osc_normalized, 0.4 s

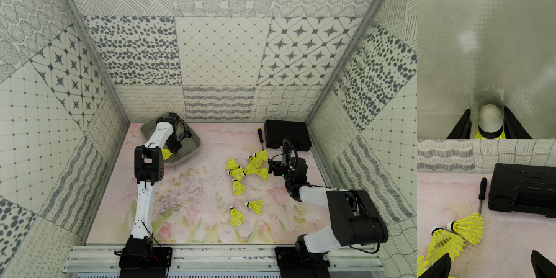R 400 -288 98, 89 4 -45, 6 -100 3, 90. L 518 257 23, 11 5 -99, -82 -57 -12, 36. Camera -106 62 878, 63 0 -77, 0 -100 0

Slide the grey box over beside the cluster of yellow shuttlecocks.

[0.008, 0.117, 0.034, -0.166, 0.229, 0.157, -0.75, -0.102, -0.085, 0.324, 0.019, -0.075, 0.021, 0.20]
